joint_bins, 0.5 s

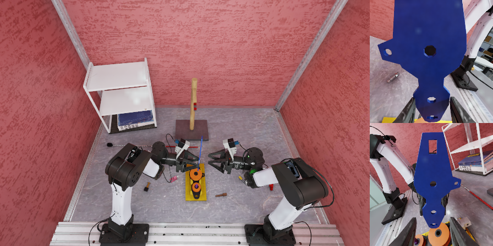R joints 17 99 25 75 -66 25, 271 -63 169, 14 99 0, 91 -13 -40, 46. L joints -26 115 39 78 72 -23, 269 0 141, -13 -99 0, -92 12 38, 45. Camera -116 57 901, 63 0 -77, 1 -100 1

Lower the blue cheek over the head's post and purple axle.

138 134 138 125 136 128 140 128 128 128 128 128 128 94
